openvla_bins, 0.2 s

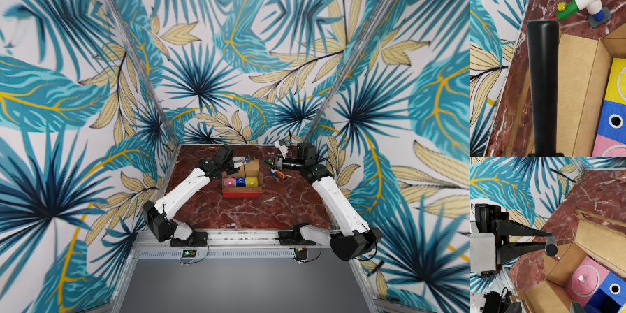R 153 24 663, -88 -9 46, 47 -6 88, 33. L 17 33 729, 48 -6 88, 25 96 -7, 12. Camera 890, 2 -63 -78

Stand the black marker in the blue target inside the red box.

127 127 130 128 130 129 92 128 127 127 129 128 127 0
